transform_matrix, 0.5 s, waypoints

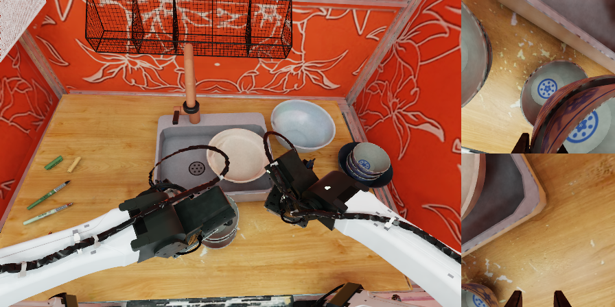R 239 -172 122, 33 4 -94, -43 -88 -19, 26. L 179 35 142, 33 -13 -94, 48 -83 28, 17. Camera 0 0 717, 56 -7 -83, -3 -100 7
right matrix: 0.839 -0.430 0.334 0.239 -0.469 -0.882 0.040 -0.172 0.277 -0.190 -0.942 0.122; gripper: 0.026
left matrix: 0.815 0.478 0.328 0.179 0.539 -0.833 -0.126 0.035 0.213 0.280 -0.936 0.142; gripper: 0.017

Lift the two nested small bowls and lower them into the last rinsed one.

right matrix: 0.630 -0.694 0.348 0.261 -0.694 -0.704 -0.149 -0.261 0.348 -0.148 -0.926 0.128; gripper: 0.033
left matrix: 0.803 0.494 0.335 0.182 0.553 -0.826 -0.109 0.033 0.223 0.272 -0.936 0.079; gripper: 0.000
